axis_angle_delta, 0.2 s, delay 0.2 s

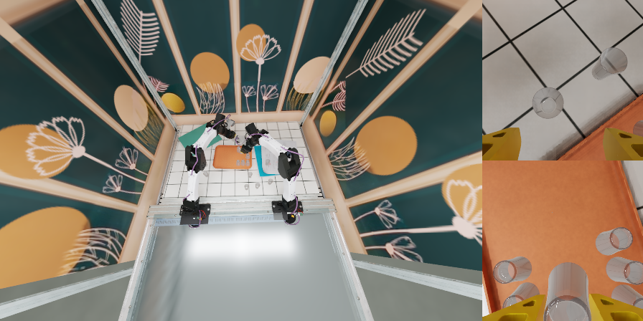R 389 -25 132, 17 51 -84, 95 -31 0, 24. L 543 63 130, 44 -45 -78, -63 -77 9, 51. Camera -167 -11 946, 49 0 -87, -3 -100 -2

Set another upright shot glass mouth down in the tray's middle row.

right position: 0.1 -0.3 -1.0; rotation: -0.91 -0.29 0.31 6.7; gripper: 1.1
left position: 1.0 0.2 -2.7; rotation: 0.97 0.19 0.16 7.0; gripper: 5.2
